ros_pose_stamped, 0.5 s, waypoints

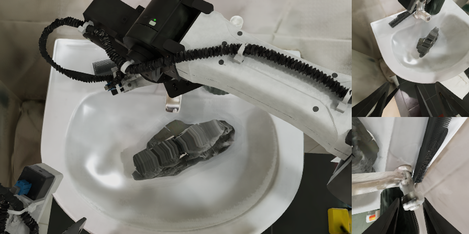R 414 -1 62, 37 -29 -88, 93 20 32, 46. L 217 238 85, 48 -43 -76, -66 -75 1, 87. Camera 148 77 663, 27 -6 -96, -21 -98 0
right_pose: {position: {x: 0.4139, y: -0.0006, z: 0.0624}, orientation: {x: 0.632, y: 0.736, z: 0.009, w: 0.243}}
right_gripper: {position: 0.0456}
left_pose: {position: {x: 0.2173, y: 0.2380, z: 0.0852}, orientation: {x: 0.878, y: -0.332, z: 0.320, w: 0.126}}
left_gripper: {position: 0.0870}

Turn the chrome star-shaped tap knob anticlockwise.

right_pose: {position: {x: 0.4128, y: 0.0152, z: 0.0608}, orientation: {x: 0.664, y: 0.719, z: 0.050, w: 0.198}}
right_gripper: {position: 0.0005}
left_pose: {position: {x: 0.2171, y: 0.2380, z: 0.0850}, orientation: {x: 0.878, y: -0.332, z: 0.319, w: 0.126}}
left_gripper: {position: 0.0882}
